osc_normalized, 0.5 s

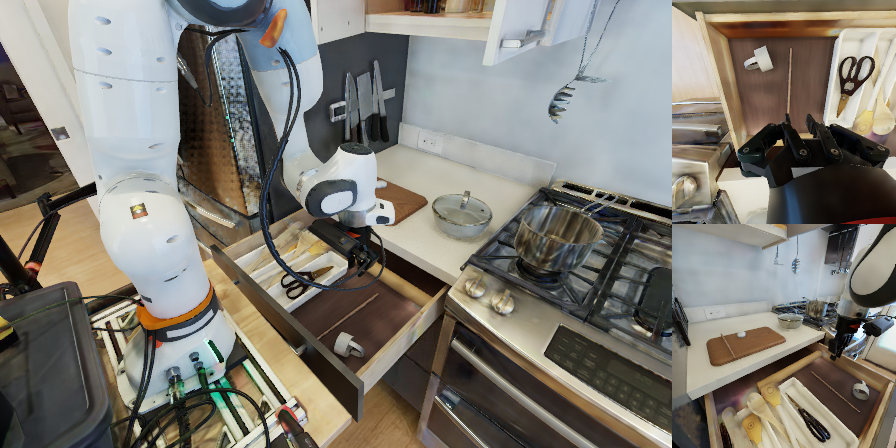R 402 -49 18, 2 2 -100, 0 100 2, 35. Camera -47 -510 627, 52 62 -58, 75 -66 -3

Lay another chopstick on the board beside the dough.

[-0.066, -0.003, -0.605, -0.001, -0.002, 0.007, 0.22]
